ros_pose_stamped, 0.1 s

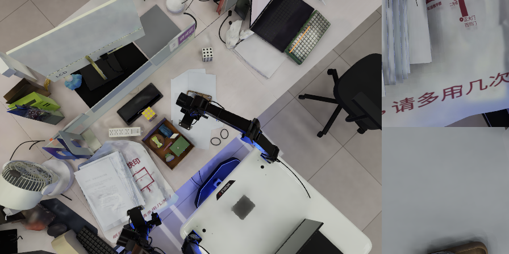R 463 -169 113, 12 5 -99, 95 29 13, 32. L 270 352 177, 31 -15 -94, -43 -90 0, 87. Camera 307 0 1279, 9 -10 -99, -73 -69 0
right_pose: {position: {x: 0.4627, y: -0.1689, z: 0.1127}, orientation: {x: 0.594, y: 0.802, z: 0.055, w: 0.033}}
right_gripper: {position: 0.0323}
left_pose: {position: {x: 0.2698, y: 0.3518, z: 0.1768}, orientation: {x: 0.961, y: -0.215, z: 0.171, w: 0.039}}
left_gripper: {position: 0.0870}

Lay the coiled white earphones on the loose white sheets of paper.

right_pose: {position: {x: 0.4746, y: -0.2041, z: 0.1168}, orientation: {x: 0.553, y: 0.830, z: 0.038, w: 0.062}}
right_gripper: {position: 0.0308}
left_pose: {position: {x: 0.2698, y: 0.3519, z: 0.1770}, orientation: {x: 0.961, y: -0.214, z: 0.171, w: 0.039}}
left_gripper: {position: 0.0878}
